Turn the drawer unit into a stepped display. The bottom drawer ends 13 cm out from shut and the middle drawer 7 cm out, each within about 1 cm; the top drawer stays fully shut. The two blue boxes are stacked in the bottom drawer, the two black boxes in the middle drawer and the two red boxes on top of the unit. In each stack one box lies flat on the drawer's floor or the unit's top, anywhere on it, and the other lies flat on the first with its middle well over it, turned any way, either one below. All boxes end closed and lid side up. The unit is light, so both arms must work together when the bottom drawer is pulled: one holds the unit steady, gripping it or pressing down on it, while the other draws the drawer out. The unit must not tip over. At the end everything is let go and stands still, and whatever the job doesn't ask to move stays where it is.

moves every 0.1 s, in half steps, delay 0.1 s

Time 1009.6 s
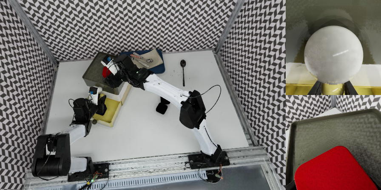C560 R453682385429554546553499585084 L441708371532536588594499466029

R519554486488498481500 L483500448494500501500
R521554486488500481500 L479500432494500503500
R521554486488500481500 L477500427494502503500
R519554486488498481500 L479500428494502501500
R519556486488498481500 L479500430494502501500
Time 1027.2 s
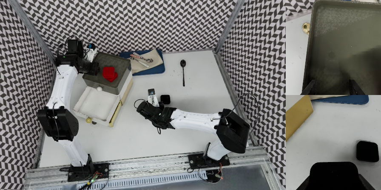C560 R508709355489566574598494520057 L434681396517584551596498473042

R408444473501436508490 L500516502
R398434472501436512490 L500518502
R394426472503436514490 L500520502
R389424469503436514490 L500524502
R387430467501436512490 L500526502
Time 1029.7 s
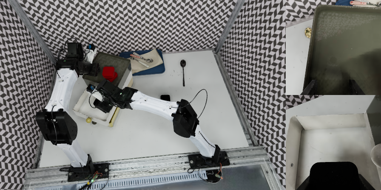C560 R441698353436571530539497592057 L434681397517580557596500473042

R461498486501488512490 L499554492486500501500
R461504484501488510490 L499554492484500500500
R461502486501488512490 L499556492484502500500
R459500486501488512490 L499556492484502500500
R459494488503488514490 L499556492484500500500
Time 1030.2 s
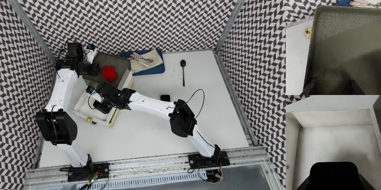C560 R439702353437572529538497592057 L434681397517580558596500473042

R459490488503488514490 L499556492484500500500
R461486486503488514490 L499556492484500500500
R463482486503488514490 L499556492484502500500
R465478487502488516490 L499556492484500500500
R467476485502488516490 L499556492484500500500
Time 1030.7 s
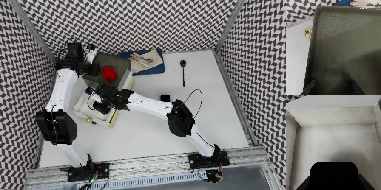C560 R438704353437572529538496592057 L434681397517580558596500473042

R467476485501490514490 L499556492484500500500
R469480485501490514490 L499556492484502500500
R472480483501490512490 L499558492484502500500
R472482483501490512490 L499556490484500500500
R472482483501490512490 L497556490482500500500
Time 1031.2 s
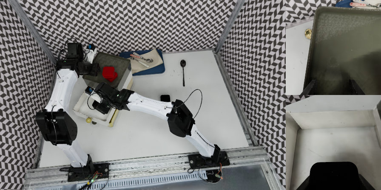C560 R437704354436571529538496592057 L434681397517579558596500472042

R472482483501490512490 L497556488482500502500
R471482485501490512490 L497556488482500502500
R471482485501490512490 L497556488482500502500
R475484488501490512490 L497556488482500502500
R477486490501492510490 L497556488482500502500
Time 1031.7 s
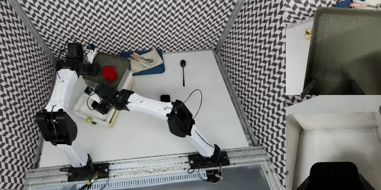C560 R437703353435570529537497593057 L434681397517579559596500472042

R479488490501492510490 L497556488482500502500
R481488490501492508490 L497556488482500502500
R481490490501492508490 L497556488482500502500
R481490490499492508490 L497556488482500502500
R481490490499492508490 L497556488482500502500
R481490490499492508490 L497556488482500502500
R483490490501492508490 L497556488482500502500
R483488490501492508490 L497556488482500502500
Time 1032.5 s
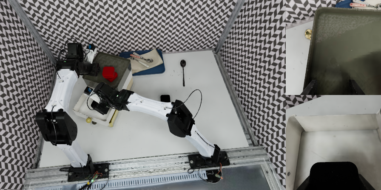C560 R436703353434570528537497593057 L434681397517579559596500472042

R485490492501494508490 L497556488482500502500
R487492493501494506490 L497556490482500502500
R487492493501494506490 L497556488482500502500
R489494493500494504490 L497556488482500502500
R489494493500496504490 L497556488482500502500
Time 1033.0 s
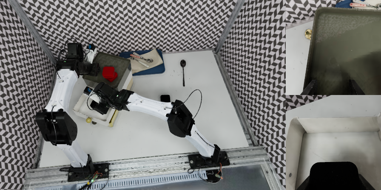C560 R435702353433569528536498593057 L434681397517579559596500472042

R485498492500496504490 L497556488482500502500
R485506492500496504490 L497556488482500502500
R483512492500496504490 L497556488482500502500
R481514492500496504490 L497556488482500502500
R479514492500496504490 L497556490482500502500
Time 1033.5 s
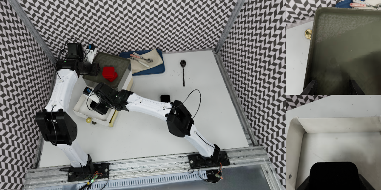C560 R434703352433569527535498594057 L434681397517579559596500472042

R478512494501496506490 L497556488482500502500
R480504494501496506490 L497556488482500502500
R480500496501496508490 L497556488482500502500
R482504498501496506490 L497556488482500502500
R482510498501496506490 L497556488482500502500
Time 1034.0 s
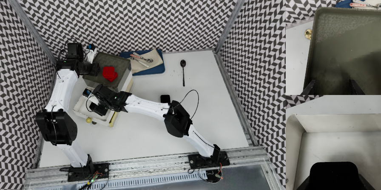C560 R433706352433569527535498594057 L434681397517579559596500472042

R482514498 L497556490482500502500
R480512498501496506490 L497556488482500502500
R480512496499496506490 L497556488482500502500
R482512496 L497556488482500502500
R484512496 L497556488482500502500
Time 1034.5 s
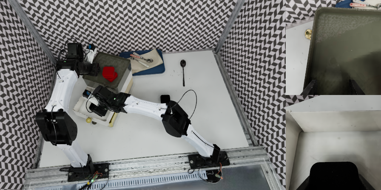C560 R432710353433569527535498594057 L434681397517579559596500472042

R484508494501496506490 L497556490482500502500
R486508495501498506490 L497556488482500502500
R486514495501498506490 L497556488482500502500
R491524493 L497556488482500502500
R493530493 L497556488482500502500
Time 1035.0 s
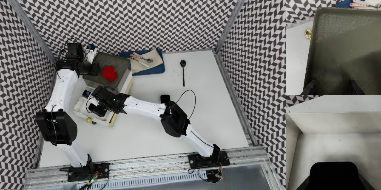C560 R430711353431568527535498594057 L434681397517579559596500472042

R494528495 L497556488482500502500
R495526493 L497556488482500502500
R497526494 L497556490482500502500
R499528492 L497556490482500502500
R503532492 L497556488482500502500
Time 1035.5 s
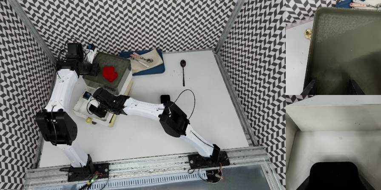C560 R430714353431567527535497594057 L434681397517579559596500472042

R500500500500500500490 L497556488482500502500
R500500500500500500490 L497556488482500502500
L497556488482500502500
L497556488482500502500
L497556488482500502500
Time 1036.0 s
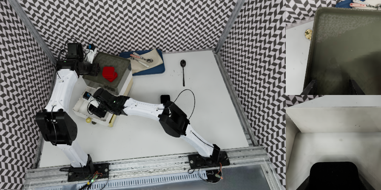C560 R429714353430565528535497594057 L434681397517579559596500472042

R500502498500500500514 L497556488482500502500
R500502498500500500514 L497556488482500502500
R500502498500500500512 L497556488482500502500
L497556488482500502500
L497556488482500502500
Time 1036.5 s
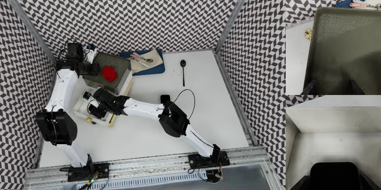C560 R429714353430565528535497594069 L434681397517579559596500472042

L497556488482500502500
R504482496 L497556488482500502500
R509464495 L497556488482500502500
R517436494 L497556488482500502500
R523408490 L497556488482500502500
R538370486 L497556488482500502500
R546334484 L497556488482500502500
R537352490503498508500 L497556488482500502500
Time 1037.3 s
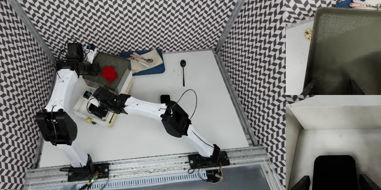C560 R433709352432569527534498594069 L434681397517579559596500472042

R554382487503496508500 L497556488482500502500
R572426485 L497556488482500502500
R592456481498494498500 L497556488482500502500
R570458487 L497556488482500502500
R567454497501494506500 L497556488482500502500
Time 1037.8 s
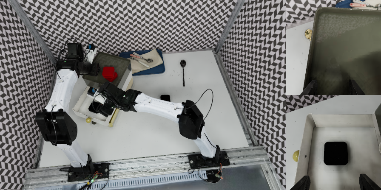C560 R444694347432569525533498594069 L434681397517579559596500472042

R575460497503492508500 L497556488482500502500
R589470493503490506500 L497556488482500502500
R569464497503492508500 L497556488482500502500
R562462506505490513500 L497556488482500502500
R563472510505486513500 L497556488482500502500
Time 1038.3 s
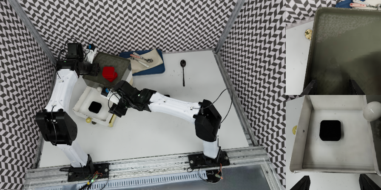C560 R459694346432570523531499595069 L434681397517579559596500472042

R581488512503486508500 L497556488482500502500
R565484512503488508500 L497556488482500502500
R559482512505484511500 L497556488482500502500
R559486514505482511500 L497556488482500502500
R571498517503480510500 L497556488482500502500
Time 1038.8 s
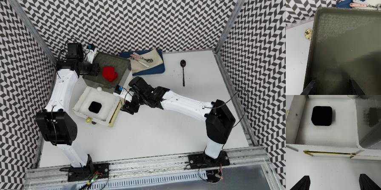C560 R473696349431570519527500596069 L434681397517579559596500472042

R559494516505484509500 L497556488482500502500
R557494516505482511500 L497556488482500502500
R559494516505482511500 L497556488482500502500
R569500517505480509500 L497556488482500502500
R557496516505484509500 L497556488482500502500
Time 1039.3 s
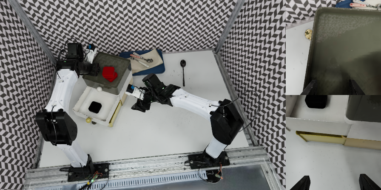C560 R486701355430570515521501598069 L434681397517579559596500472042

R557498514505482509500 L497556488482500502500
R559502512503480508500 L497556488482500502500
R571506513501478506500 L497556488482500502500
R559504510501482506500 L497556488482500502500
R560510504500482504500 L497556488482500502500
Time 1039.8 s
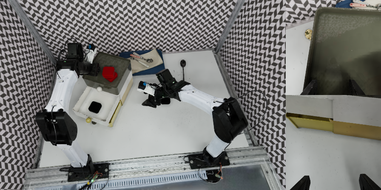C560 R500705362428568512516499599069 L434681397517579559596500472042

R564520502498482504500 L497556488482500502500
R574526507496480504500 L497556488482500502500
R562526504494484503500 L497556488482500502500
R560532502492484501500 L497556488482500502500
R560528504494482503500 L497556488482500502500
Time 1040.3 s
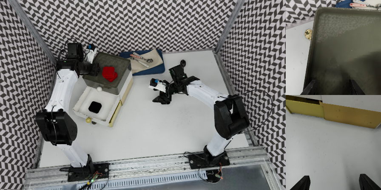C560 R513708368427568510511497599069 L434681397517579559596500472042

R569526511494482503500 L497556488482500502500
R557516510495486506500 L497556488482500502500
R555512509497484506500 L497556488482500502500
R552510507497484506500 L497556488482500502500
R551512509495484506500 L497556488482500502500
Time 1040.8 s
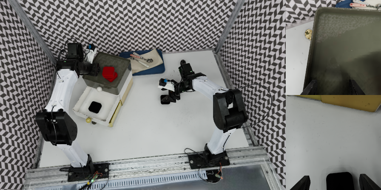C560 R525715373428569505505498600069 L434681397517579559596500472042

R550514505493488505500 L497556488482500502500
R533506495493490507500 L497556488482500502500
R515508487493490507500 L497556488482500502500
R503510486493492509500 L497556488482500502500
R499514488493494509500 L497556488482500502500
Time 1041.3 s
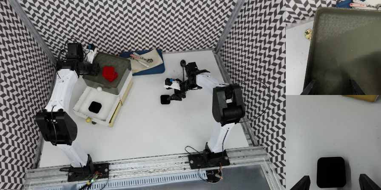C560 R533719376428570502500497600069 L434681397517579559596500472042

R499512490493496507500 L497556488482500502500
R501512492493498507500 L497556488482500502500
R501512492493498507500 L497556488482500502500
R501516490493498507500 L497556488482500502500
R501516488493500507500 L497556488482500502500
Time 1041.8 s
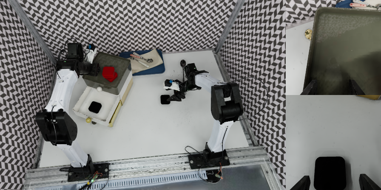C560 R532722377428570501498497600069 L434681397517579559596500472042

R501512486491500507500 L497556488482500502500
R503506486491500507500 L497556488482500502500
R501502486491500507500 L497556488482500502500
R501500486491500507500 L497556488482500502500
R502500484491500507500 L497556488482500502500
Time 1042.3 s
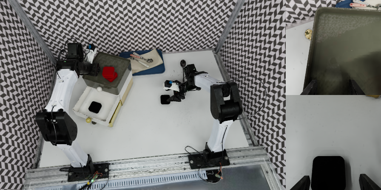C560 R532724377428569501498496600069 L434681397517579559596500472042

R502500484489500507500 L497556488482500502500
R502500482489500507500 L497556488482500502500
R502500482489500507500 L497556488482500502500
R502500482489500507500 L497556488482500502500
R502500482489500507500 L497556488482500502500
R502500482489500507500 L497556488482500502500
R502502482489500505500 L497556488482500502500
R501502486492500503500 L497556488482500502500
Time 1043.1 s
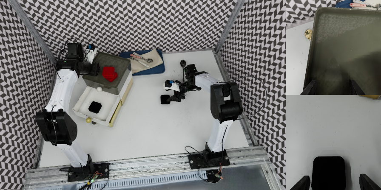C560 R532724376427568501498498600069 L434681397517579559596500472042

R501502490494500501500 L497556488482500502500
R501500494 L497556488482500502500
R501502494 L497556488482500502500
R500502496 L497556488482500502500
R500502496 L497556488482500502500
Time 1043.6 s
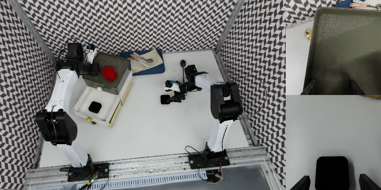C560 R532724376426568499498499600069 L434681397517579559596500472042

R500502496 L497556488482500502500
R500500496 L497556488482500502500
R500500496 L497556488482500502500
R500502496 L497556488482500502500
R500500496 L497556488482500502500
R500500496 L497556488482500502500
R500500496 L497556488482500502500
R501506494498498502512 L497556488482500502500
R499512492498498502512 L497556488482500502500
R497518492498498500507 L497556488482500502500
R497520494 L497556488482500502500
R496514498 L497556488482500502500
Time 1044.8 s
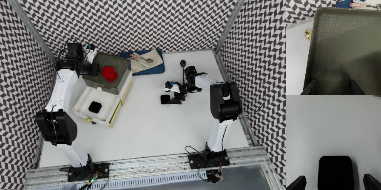C560 R533726374426567498498501600080 L434681397517579559596500473042

R494514501 L497556488482500502500
R494514503 L497556488482500502500
R492518503 L497556488482500502500
R490518503 L497556488482500502500
R490514501 L497556488482500502500
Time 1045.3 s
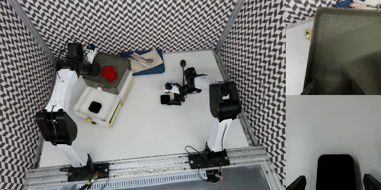C560 R533728374426567498498501600080 L434681397517579559596500473042

R488514501 L497556488482500502500
R488516501 L497556488482500502500
R486518501 L497556488482500502500
R486520501 L497556488482500502500
R488516501 L497556488482500502500
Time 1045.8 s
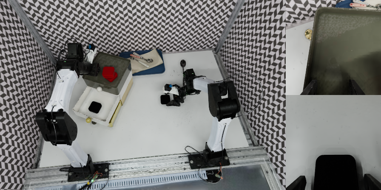C560 R531731374426567498498500600080 L434681397517579559596500473042

R490516499 L497556488482500502500
R494516497 L497556488482500502500
R494518495 L497556488482500502500
R495518493 L497556488482500502500
R494514497 L497556488482500502500
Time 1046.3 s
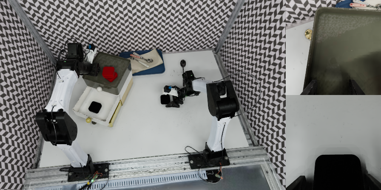C560 R531734373426567498498500600080 L434681397517579559596500473042

R500500500500500500500 L497556488482500502500
R500500500 L497556488482500502500
L497556488482500502500
L497556488482500502500
R498500500500500500460 L497556488482500502500
R498500500500500500460 L497556488482500502500
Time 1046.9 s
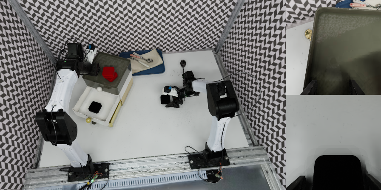C560 R531734374425566499498499600063 L434681397517579559596500473042

R500500500500500500460 L497556488482500502500
R500500500500500500460 L497556488482500502500
R498500500500500500460 L497556488482500502500
R498500500500500500460 L497556488482500502500
R498480498 L497556488482500502500
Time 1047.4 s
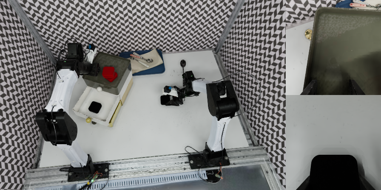C560 R531734373425566499498499600057 L434681397517579559596500473042

R498460498 L497556488482500502500
R492432495498504500490 L497556488482500502500
R486406495 L497556488482500502500
R457384486506510501490 L497556488482500502500
R431380471506514501490 L497556488482500502500
R407390449504518500490 L497556488482500502500
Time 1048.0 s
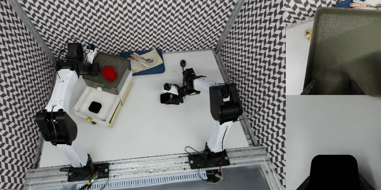C560 R528723371425566499500501600057 L434681397517579559596500473042

R399404442502524498490 L497556488482500502500
R410422459502528498490 L497556488482500502500
R422430476504528498490 L497556488482500502500
R433438489504530500490 L497556488482500502500
R452452499506526501490 L497556488482500502500
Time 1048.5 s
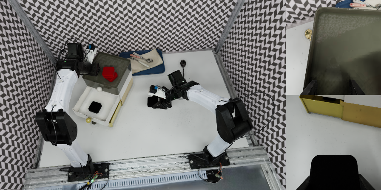C560 R509709357426567502505503600057 L434681397517579559596500473042

R448448499508524501490 L497556488482500502500
R442442498510524503490 L497556488482500502500
R429434491512522503490 L497556488482500502500
R438430502516520506490 L497556488482500502500
R433420509517522510490 L497556488482500502500
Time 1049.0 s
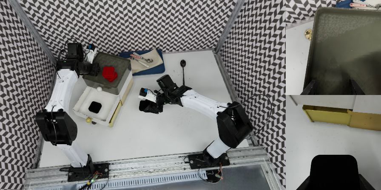C560 R498706350429570505513507599057 L434681397517579559596500473042

R428418513517522510490 L497556488482500502500
R415414506517522510490 L497556488482500502500
R427424509515520510490 L497556488482500502500
R429440509511522507490 L497556488482500502500
R429454509510522505490 L497556488482500502500
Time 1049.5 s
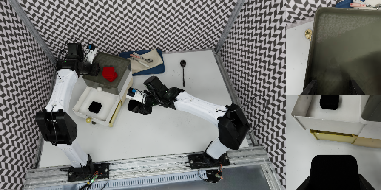C560 R485697346429569512519503598057 L434681397517579559596500473042

R415452504510522505490 L497556488482500502500
R429450507509520507490 L497556488482500502500
R427448511509520507490 L497556488482500502500
R424450515509522507490 L497556488482500502500
R408448511509520507490 L497556488482500502500
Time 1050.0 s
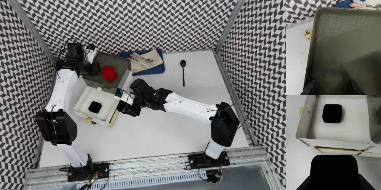C560 R472694344431570516525502597057 L434681397517579559596500473042

R427456507509518507490 L497556488482500502500
R428460517509516507490 L497556488482500502500
R425464525507516507490 L497556488482500502500
R407464531509514509490 L497556488482500502500
R425468523507512509490 L497556488482500502500
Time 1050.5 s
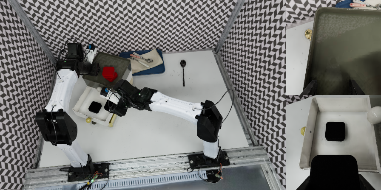C560 R455691345432571520530501595057 L434681397517579559596500473042

R434486522507510507490 L497556488482500502500
R439496526507510507490 L497556488482500502500
R433498532509508509490 L497556488482500502500
R437500528509508509490 L497556488482500502500
R456488520509508511490 L497556488482500502500
